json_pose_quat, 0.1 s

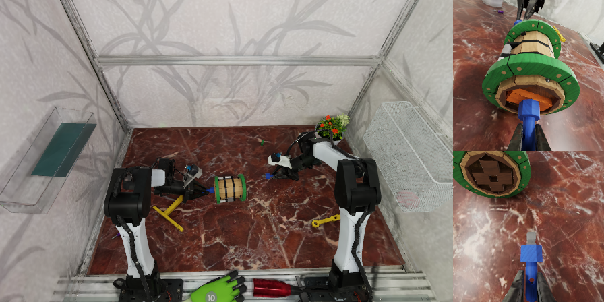R 412 -151 59, -2 71 -71, 100 1 -1, 12. L 342 138 54, 3 -94 -34, -94 -14 30, 12. Camera -124 66 885, 63 -1 -78, -1 -100 1
{"right": {"position": [0.412, -0.151, 0.059], "rotation": [0.276, -0.652, -0.655, -0.265], "gripper": 0.012}, "left": {"position": [0.342, 0.138, 0.054], "rotation": [0.460, 0.674, -0.466, 0.342], "gripper": 0.012}}

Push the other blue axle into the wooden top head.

{"right": {"gripper": 0.000}, "left": {"position": [0.341, 0.137, 0.057], "rotation": [0.462, 0.670, -0.466, 0.347], "gripper": 0.000}}
